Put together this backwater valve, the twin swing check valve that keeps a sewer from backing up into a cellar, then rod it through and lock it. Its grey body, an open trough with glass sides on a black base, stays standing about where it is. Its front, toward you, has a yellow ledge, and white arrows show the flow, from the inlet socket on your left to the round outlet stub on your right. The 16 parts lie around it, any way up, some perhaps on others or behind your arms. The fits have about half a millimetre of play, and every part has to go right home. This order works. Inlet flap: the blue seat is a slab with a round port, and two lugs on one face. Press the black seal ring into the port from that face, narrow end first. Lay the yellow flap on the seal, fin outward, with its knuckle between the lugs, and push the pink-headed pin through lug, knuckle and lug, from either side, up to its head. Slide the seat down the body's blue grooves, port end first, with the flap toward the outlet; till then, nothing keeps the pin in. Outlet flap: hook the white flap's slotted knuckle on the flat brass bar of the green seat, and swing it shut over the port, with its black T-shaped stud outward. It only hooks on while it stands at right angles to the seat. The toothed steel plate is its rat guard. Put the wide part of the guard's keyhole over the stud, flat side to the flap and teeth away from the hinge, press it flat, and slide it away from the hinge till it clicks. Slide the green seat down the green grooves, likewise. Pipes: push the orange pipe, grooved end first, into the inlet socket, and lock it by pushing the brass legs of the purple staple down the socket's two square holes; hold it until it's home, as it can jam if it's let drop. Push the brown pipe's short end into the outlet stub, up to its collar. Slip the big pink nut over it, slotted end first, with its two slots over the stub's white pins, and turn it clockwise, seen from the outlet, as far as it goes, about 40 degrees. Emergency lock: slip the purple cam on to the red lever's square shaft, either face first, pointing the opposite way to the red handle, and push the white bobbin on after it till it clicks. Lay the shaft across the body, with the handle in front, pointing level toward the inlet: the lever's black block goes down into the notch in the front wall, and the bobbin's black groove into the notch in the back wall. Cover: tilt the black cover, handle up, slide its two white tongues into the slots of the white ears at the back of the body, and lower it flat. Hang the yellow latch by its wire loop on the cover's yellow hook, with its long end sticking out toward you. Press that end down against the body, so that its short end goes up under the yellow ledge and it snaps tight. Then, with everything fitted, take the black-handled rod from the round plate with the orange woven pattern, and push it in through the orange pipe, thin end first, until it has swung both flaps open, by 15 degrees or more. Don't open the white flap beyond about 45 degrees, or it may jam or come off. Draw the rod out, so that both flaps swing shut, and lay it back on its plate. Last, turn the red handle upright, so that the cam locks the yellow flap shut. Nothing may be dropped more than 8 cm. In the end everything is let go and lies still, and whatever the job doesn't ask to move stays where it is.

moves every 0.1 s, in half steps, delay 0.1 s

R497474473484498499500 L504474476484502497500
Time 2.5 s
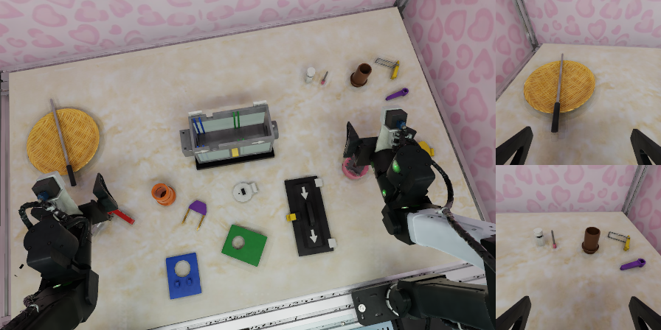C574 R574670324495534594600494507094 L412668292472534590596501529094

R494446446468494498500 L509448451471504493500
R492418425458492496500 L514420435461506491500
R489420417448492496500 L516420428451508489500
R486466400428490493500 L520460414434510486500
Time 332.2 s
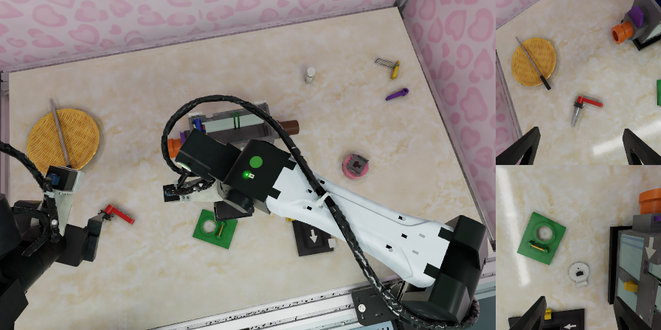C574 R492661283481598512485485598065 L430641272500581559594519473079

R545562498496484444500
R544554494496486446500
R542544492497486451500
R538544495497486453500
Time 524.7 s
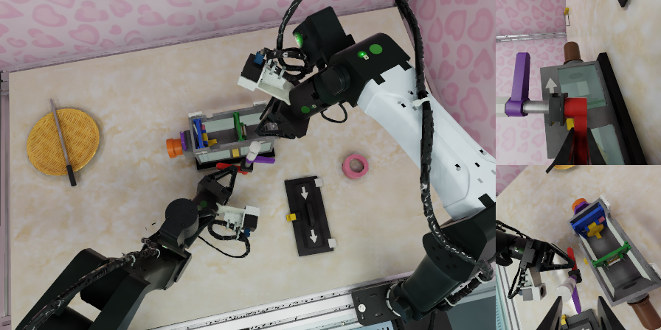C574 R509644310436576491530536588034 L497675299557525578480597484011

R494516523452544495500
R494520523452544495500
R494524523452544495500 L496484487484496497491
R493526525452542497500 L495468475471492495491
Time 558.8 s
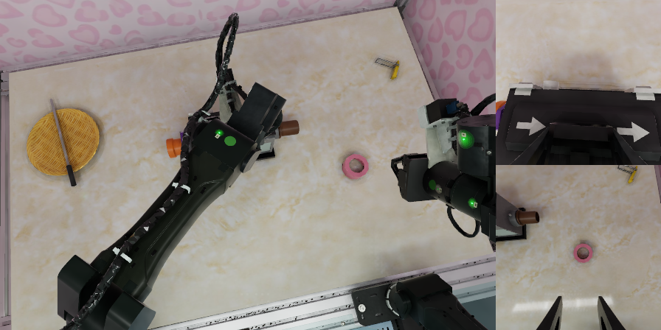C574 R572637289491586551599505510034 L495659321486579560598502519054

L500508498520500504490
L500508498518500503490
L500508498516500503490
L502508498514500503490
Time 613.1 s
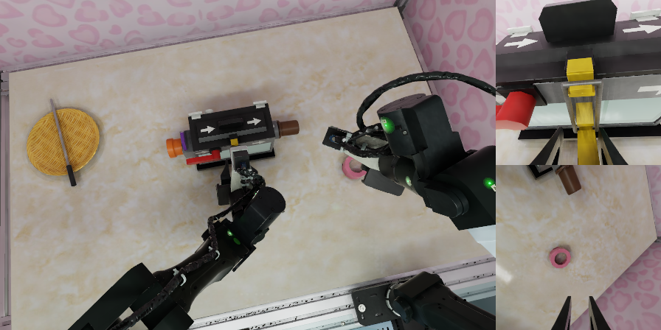C574 R561640297499588548532454583017 L496677306482537591598511515033

L516438493519496485500
L513436484519494485500
L512434480519494485500
L511436486519492487500
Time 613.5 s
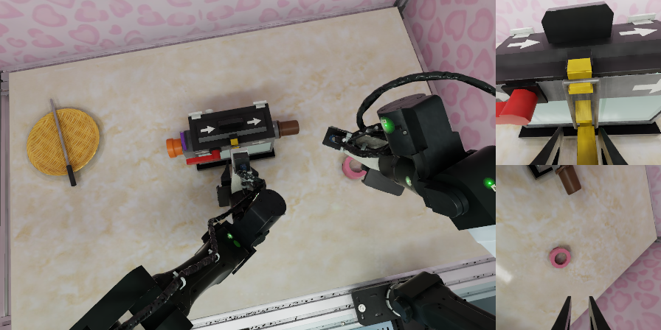C574 R561640297499588548532454583017 L497676305483536592599509514033

L504442489516492489500
L502446488516490489500
L503446486516490489500
L505446485516492489500
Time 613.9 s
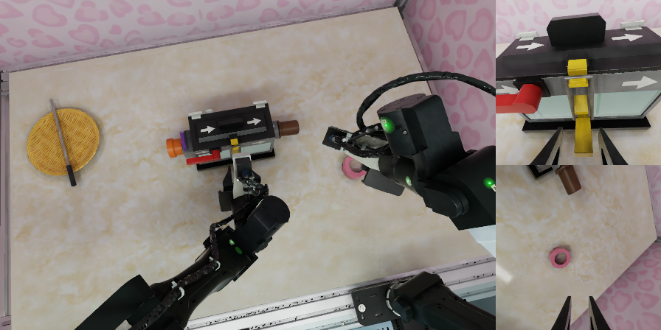C574 R561640297499588548532454583017 L498674302483535592599509515033

L505446485514492488500
L502446488514492488500
L501448494514492488500
L500452498514492488500
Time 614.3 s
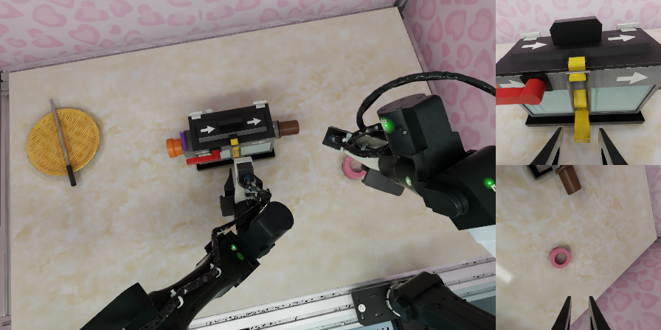C574 R561640297499588548532454583017 L499673300483535592599508515033

L500454500514492488500
L502454500514492488500
L502454500516492489500
L502458500514494490500
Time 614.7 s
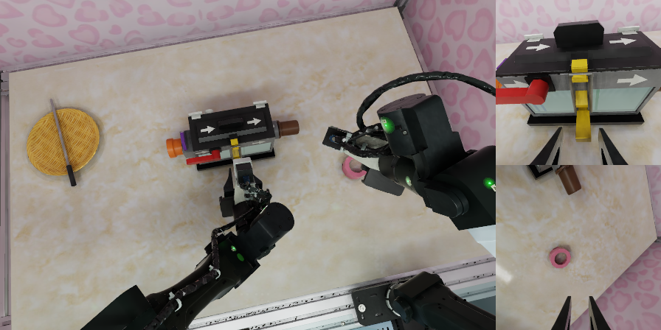C574 R561640297499588548532454583017 L498671299482534592598507516033

L502470502510496492500
L502484502507498495500
L502496502
hold
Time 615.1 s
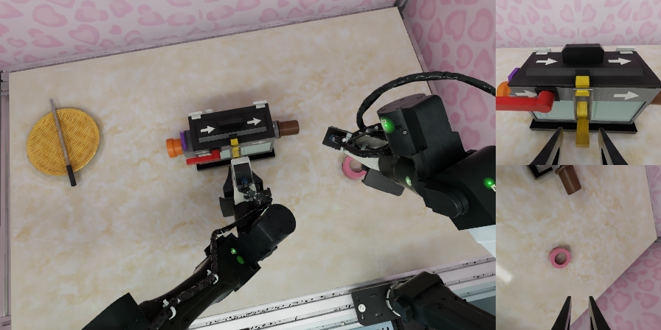C574 R561640297499588548532454583017 L499667299481530594598502519033

L502504500
L502506500
L502506500
L500506500
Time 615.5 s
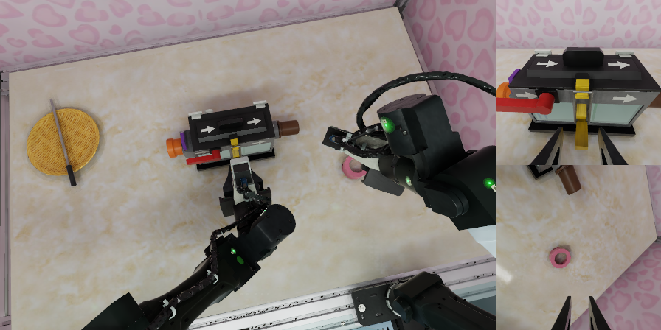C574 R561640297499588548532454583017 L499666300481529594598501519033

L500506500
L500506500
L502506500
L502506500
L507494473492502501473
L512482445484502499473
L514468425480502496488
L503464450471498493500
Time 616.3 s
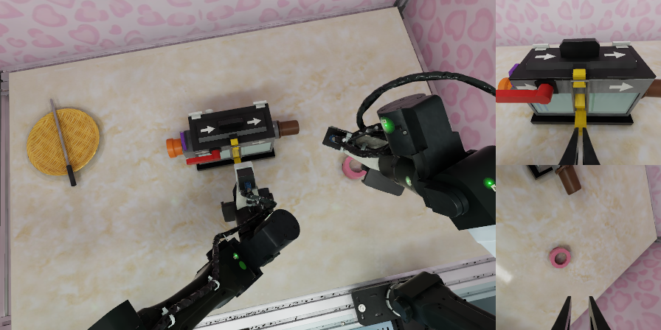C574 R561640297499588548532454583017 L501666295483533593599504517003

L489474484463494491500
L484498521465494493500
L475518534470496496500
L478526532476500498500
